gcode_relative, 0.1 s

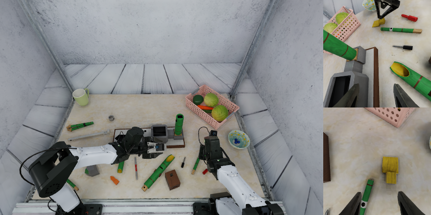R 271 -307 74, 66 -14 -74, -21 -98 0, 53. L 268 -59 109, 29 -80 -53, -89 -2 -45, 53. Camera -127 -64 881, 65 0 -76, -1 -100 0

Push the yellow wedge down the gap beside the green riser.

T1 G91 G1 X-1.1 Y-2.2 Z-1.8 A0.1 B-0.1 C-0.4 S52.0
T2 G91 G1 X0.0 Y0.0 Z0.0 A0.0 B0.0 C0.0 S52.3
